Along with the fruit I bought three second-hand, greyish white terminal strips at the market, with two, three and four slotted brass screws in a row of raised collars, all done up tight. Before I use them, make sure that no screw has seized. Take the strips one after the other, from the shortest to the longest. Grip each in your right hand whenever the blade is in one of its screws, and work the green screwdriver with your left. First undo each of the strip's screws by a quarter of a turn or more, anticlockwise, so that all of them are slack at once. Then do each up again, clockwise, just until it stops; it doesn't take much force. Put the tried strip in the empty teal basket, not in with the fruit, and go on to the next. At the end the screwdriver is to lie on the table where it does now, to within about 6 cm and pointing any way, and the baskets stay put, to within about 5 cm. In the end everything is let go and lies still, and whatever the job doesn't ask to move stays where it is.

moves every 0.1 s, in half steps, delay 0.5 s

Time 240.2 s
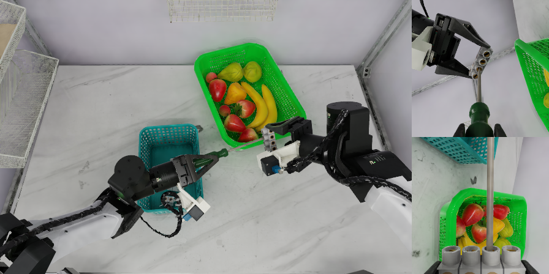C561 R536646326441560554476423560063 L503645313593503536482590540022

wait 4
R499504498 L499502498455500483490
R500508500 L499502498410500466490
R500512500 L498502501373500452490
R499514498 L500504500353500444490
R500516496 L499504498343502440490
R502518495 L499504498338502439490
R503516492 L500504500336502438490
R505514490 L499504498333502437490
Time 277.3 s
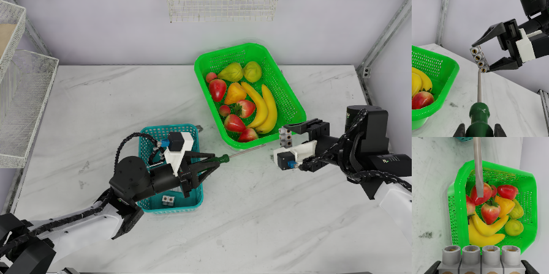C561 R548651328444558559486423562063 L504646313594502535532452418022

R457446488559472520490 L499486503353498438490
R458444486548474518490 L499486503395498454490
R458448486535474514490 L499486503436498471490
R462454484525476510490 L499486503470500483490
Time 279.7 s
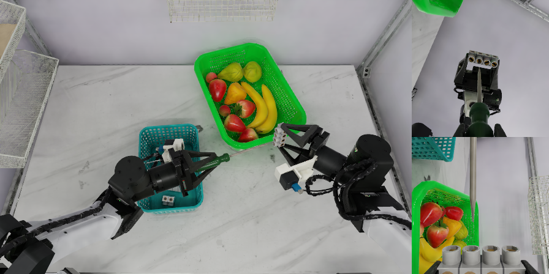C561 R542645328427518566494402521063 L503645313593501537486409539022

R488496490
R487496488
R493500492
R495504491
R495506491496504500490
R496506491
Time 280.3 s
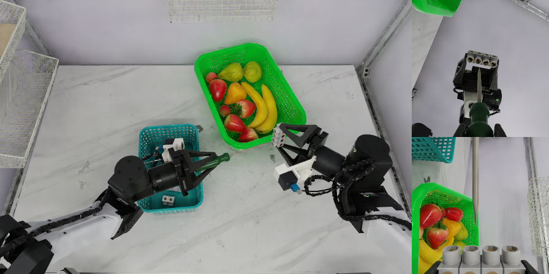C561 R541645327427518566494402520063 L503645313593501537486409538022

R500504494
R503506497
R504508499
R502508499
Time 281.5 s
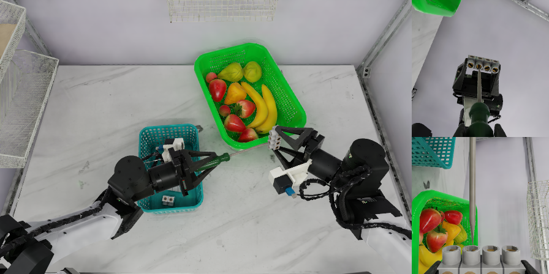C561 R539644325428518567494402521063 L503644313593501537486409538022

R506478487
R506478487
R504486494
R500500504
R498504511
R496506517
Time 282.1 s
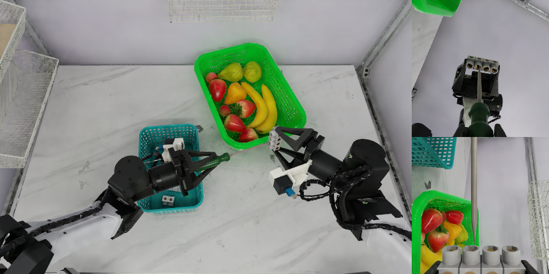C561 R539643324428518567494402521063 L503644313593501537486409538022

R496506518
R499496515
R500488513506500500490
R499484509506500500490
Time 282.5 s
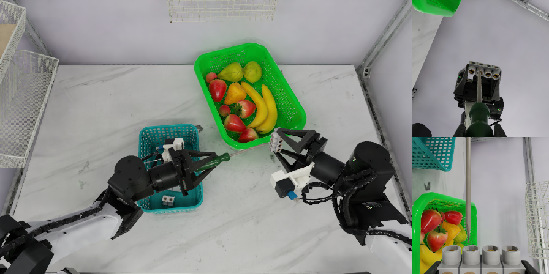C561 R539642323428519567494403522063 L503644313593501537486409538022

R499484509506500500490
R499486509506500500490
R499486509506500500490
R499486509506500500490
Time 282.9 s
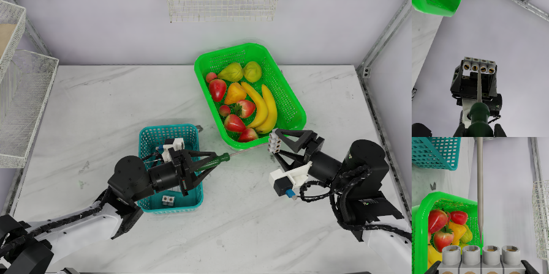C561 R539645324428521566494403524063 L503644313593501537486409538022

R499486509506500500490
R498484507506500500490
R500486504
R499492503
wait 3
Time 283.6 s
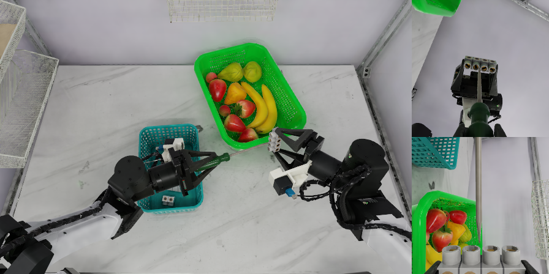C561 R539645325428520567494403523063 L503644313593501537486409538022

R495500498500498500490
R490500495500496500490
R485500493500494500490
R485502493500494500490
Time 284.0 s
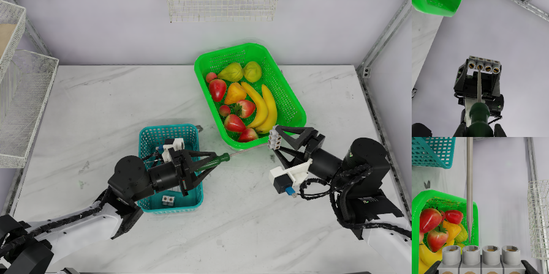C561 R539643325428519567494402521063 L503645313593501537486409538022

R490502495
R494502496
hold
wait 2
R499504498 L500502500545500517490
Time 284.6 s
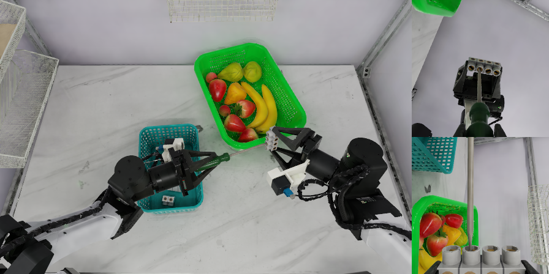C561 R537643324427519565494403521063 L503645313593501537486409538022

R500506496 L500500500590500534490
R499510498 L502502499627502548490
R499512498 L502502499645502556490
R500516500 L502504499656502561490
R498516501 L501506497661502563490
R498518501 L501508497661500565490
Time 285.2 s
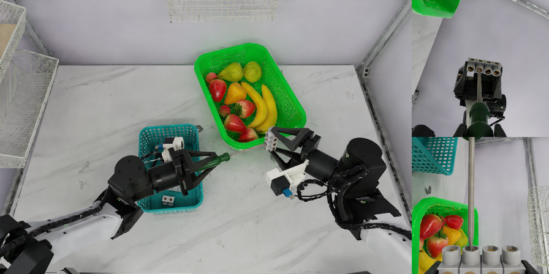C561 R536643324426519565494403521063 L503644313593501537489405530022

R496516501 L501508497664500566490
R496514501 L501508497664500566490
R496512501 L499508498664500566490
R496512501 L499508498647500560490
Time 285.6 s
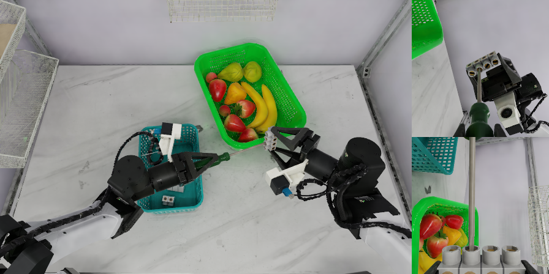C561 R536644325426519565494402521063 L503644313593500536517412456022

R496510501 L499508498629500552490
R500510500 L499508498588500535490
R502510499 L499508498553500523490
R514510503496504501490 L501508497526500512490
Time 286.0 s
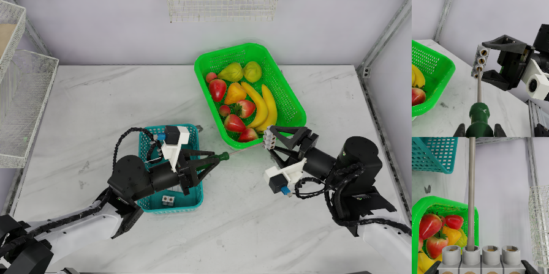C561 R536645326426519565494402521063 L504644313594500535534475409022

R526512507494508500490 L501508497508502505490
R533512509494510500490 L499508498501500502490
R538512511494512500490 L499508498498500501490
R540512515494514500490 L499510498496500500490
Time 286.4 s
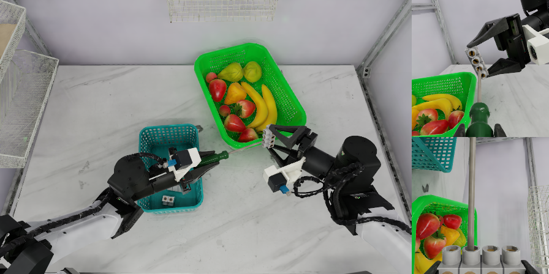C561 R536645327426518565493402519063 L504644313594501535534523409022

R545514517494518500490 L498510501493500498490
R544514520494518500490 L498510501494500500490
R542514521494520500490 L496510501
R542516521493520498490 L496512501
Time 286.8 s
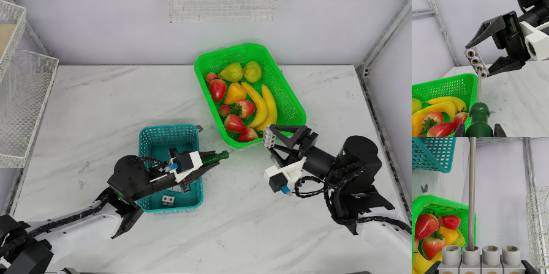C561 R536644327425517564493402518063 L504643313594501535533528410022

R540516521493522498490 L496512501
R540516521493522498490 L496514501
R540516521493522498490 L496512501
R538516522493520498490 L496512501
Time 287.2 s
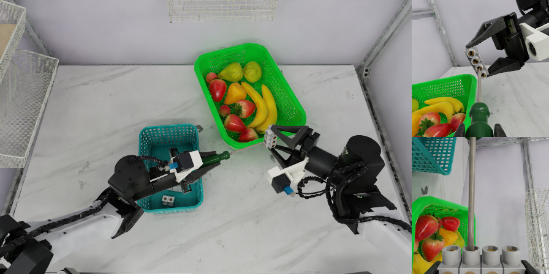C561 R536644326424516563494402518063 L504643313594500534533526409022

R510516505479506495490 L498512501469500490490
R483514489465494492490 L499512498439500480490
R479506489457490488490 L499512498416500470490
R475500486456488485490 L499510498403500464490
R474512478451486484490 L499510498426500473490
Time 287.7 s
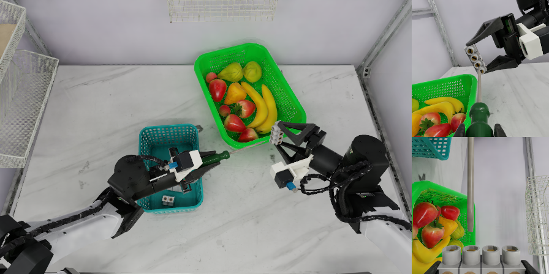C561 R544644331434517573495402519063 L504643313594500534533526409022

R475528473444486483490 L499508498451500482490
R476536471442486481490 L499508498473500491490
R475534469442486481490 L499508498483500496490
R477528466442486483490 L499508498490500497490
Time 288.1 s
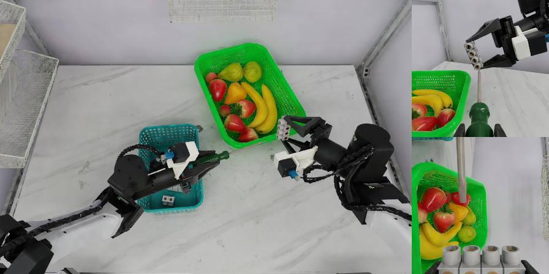C561 R545643333437531571492406534063 L504643313594500535535495406022

R476524464443486485490 L499508498493500498490
R477524462443486485490 L499506498
R476522460441486486490
R477520457456486491490
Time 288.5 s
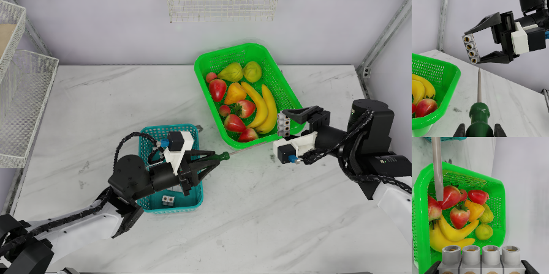C561 R545643335441549563485416552063 L504644313594500535534476409022

R479518455469486497490
R477518451479486501490
R474508460487486505490
R472502470491486505490
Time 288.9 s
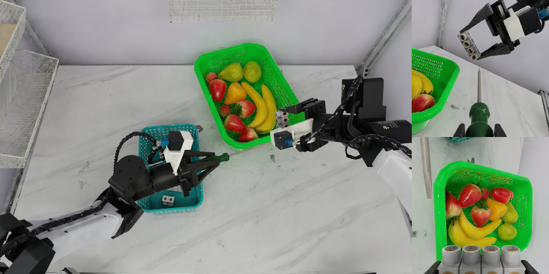C561 R545644336446568550478432570063 L504645313594501535534471410022

R472500472492486507490
R474498478494488507490
R481496484497490508490
R486494490498494505490
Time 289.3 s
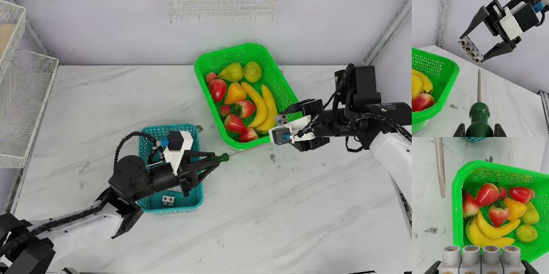C561 R546646334450577540476443578063 L504645313594501535534471410022

R490494497
R494496500
R497496503
hold
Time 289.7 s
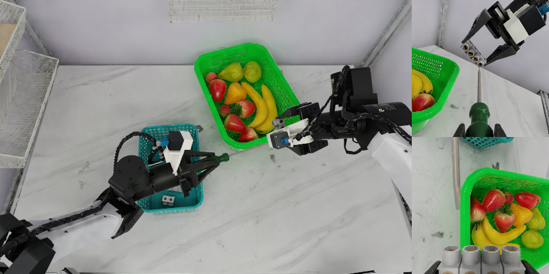C561 R543647331447577535473445579063 L504645313594501535534471410022

hold
hold
hold
hold
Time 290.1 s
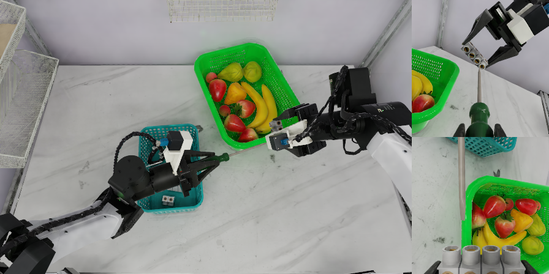C561 R542646330446577534472445579063 L504645313594501535533471410022

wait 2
R494500500
R487496500
R483496500
R484494504
R491496505
R492496507502506499490
R492498507502506499490
R495500508501506497490
R501500508501506497490
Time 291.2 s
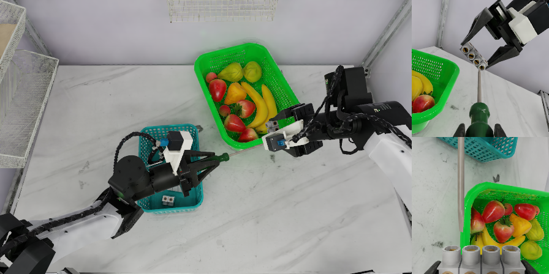C561 R539645329444576532471445578063 L504645313594501535534472410022

R506500511501508497490
R505500509501506497490
R505500509501506497490
R505500509503506497490
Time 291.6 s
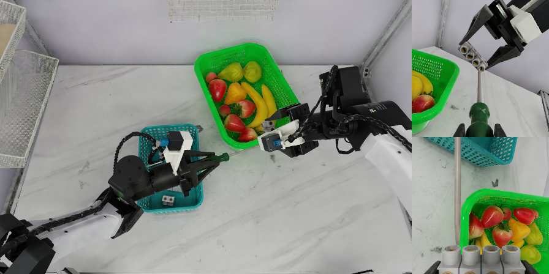C561 R536645329443576532471445578063 L504645313594501535534472410022

R505500509501506497490
R504500505
R503500503
hold
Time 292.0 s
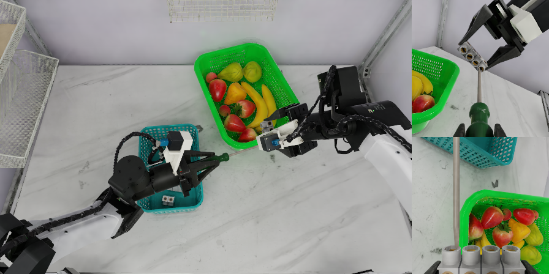C561 R536645329444576532471445579063 L504645313594501535534472410022

hold
hold
hold
R495500498503498501490
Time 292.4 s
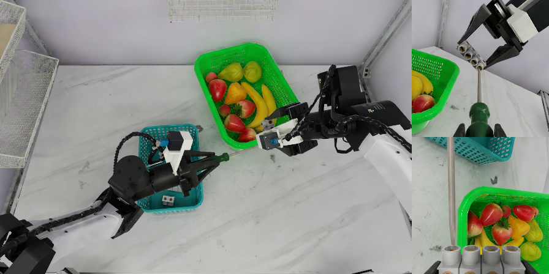C561 R537645330446577534472445579063 L504645313594501535534472410022

R489500493501496502490
R484500491500494500490
R482502487500492500490
R488502490
R493502492
R496502495
R498502494
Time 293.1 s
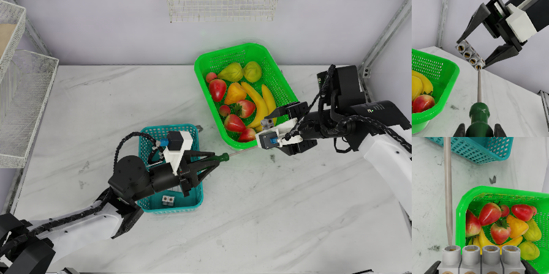C561 R536645330445576534472445578063 L504645313594501535534472410022

R498502494
R498502494
R498502494
R499502496
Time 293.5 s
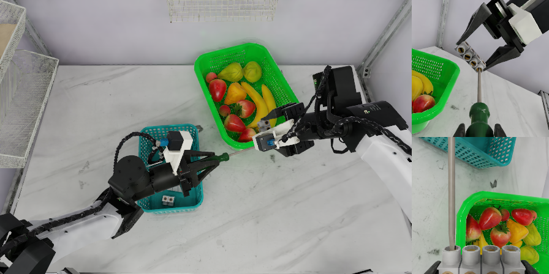C561 R534645329445576533470445578063 L504645313594501535534472410022

R499502496
R499502496
R499502496
R499502496
R499502496
R499502496
R500502500 L500500500545500517490
R499502503 L500500500588500535490
R498502505 L500500500625500549490
R497500508 L500500500645500556490
R495498510 L500500500655500559490
R496496512 L499500503658498562490
R495492510 L499500503661498563490
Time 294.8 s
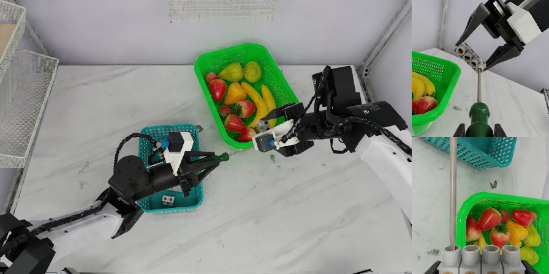C561 R534645329445576533470444577063 L504645313594501535534481408022

R495490508 L499500503663498563490
R498488505 L499500503663498563490
R497488503 L499500503663498563490
R498490501 L499500503643498555490
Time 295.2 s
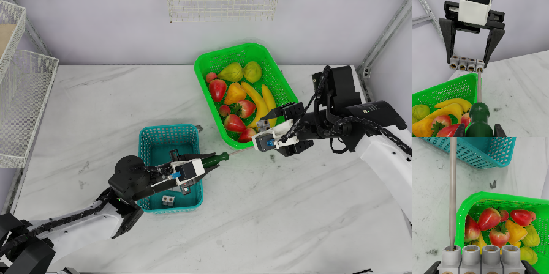C561 R534644330445576534470444577063 L504645312594502533526559423022

R499492498 L499500503625498549490
R501496497 L499500503583498533490
R502500499494502500490 L498500501550500520490
R514502503492506501490 L498500501522500509490
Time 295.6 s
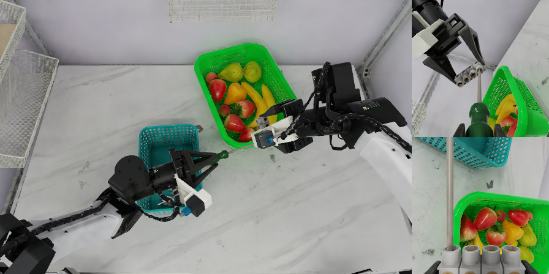C561 R534643331444576534470443577063 L504645313594503534500599490022

R524502506492510501490 L500500500510500505490
R528502507492512501490 L500500500504500500490
R531502508492512501490 L500500500503500501490
R536504510491514499490 L500500500500500500490
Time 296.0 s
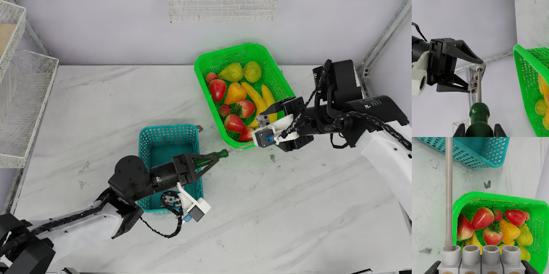C561 R534642332444575535469442575063 L504645313593503536483592535022

R541504512491516499490 L500500500497500499490
R546506515492518497490 L500502500495500498490
R549506518493518494490 L499502503493500498490
R549508518495518491490 L499504503493498498490
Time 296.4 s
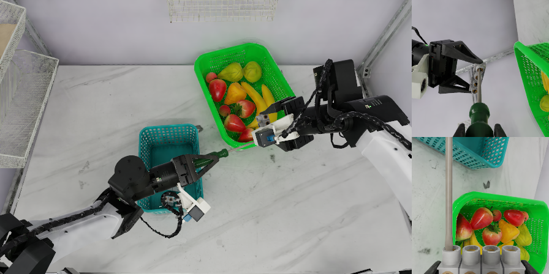C561 R534641332444575535469442575063 L504645313593503536483592536022

R550510520495518491490 L499506503494498500490
R548510518496518489490 L497506503
R546510521496518489490 L497506503
R546510521496518489490 L497506503
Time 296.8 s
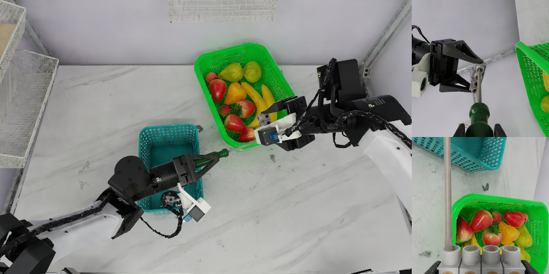C561 R534641332441573534472442576063 L504644313593502536484592536022

R546510521496518489490 L497506503
R544508520498518488490 L497506503
R542508521501516487490 L497506503462500489490
R542508521501516487490 L495506504428500474490
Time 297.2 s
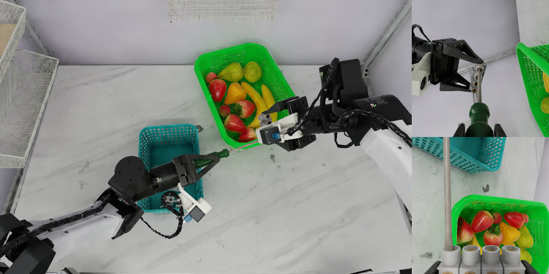C561 R534641331440573533473442577063 L504644313594502535485592535022

R540506521503516486490 L495506504399500463490
R515500511502508493490 L497506503381500457490
R487496499 L500506500373500452490
R479494495500494504490 L500506500368500451490
